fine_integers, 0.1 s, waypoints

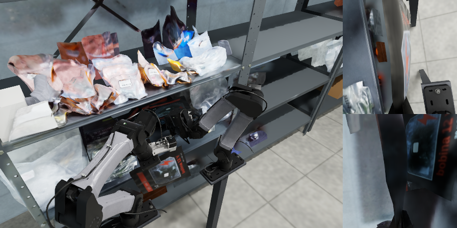R 313 -132 117, 94 -12 -30, -31 -7 -95, 3. L 69 83 161, 8 -38 -92, -97 18 -16, 3. Camera -467 357 856, 66 -43 -61, -55 -84 0
31325,-13155,11743,-14498,14855,-11937,307,6947,8324,16092,18264,-22674,5306,326

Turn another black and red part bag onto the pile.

30718,-13095,11828,-15201,14309,-12273,0,6939,8292,16097,18253,-22709,5410,0
